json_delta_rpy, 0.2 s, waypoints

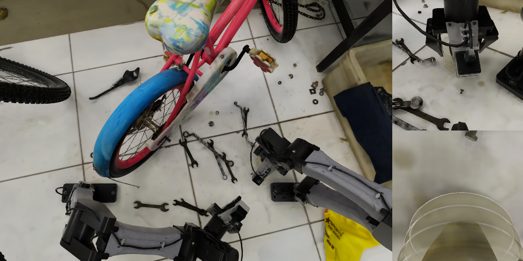R 130 -285 44, 9 -6 -99, 63 78 0, 84. L -15 -139 141, 66 -65 -38, -70 -71 -2, 0. Camera 51 1 874, 21 -1 -98, 0 -100 1

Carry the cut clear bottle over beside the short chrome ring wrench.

{"right": {"position": {"x": 0.0, "y": 0.0, "z": -0.2}, "rotation": {"roll": 0.0, "pitch": 0.0, "yaw": 0.1}, "grip": 0.84}, "left": {"position": {"x": -0.8, "y": -0.1, "z": 0.2}, "rotation": {"roll": 0.2, "pitch": 0.0, "yaw": 0.0}}}
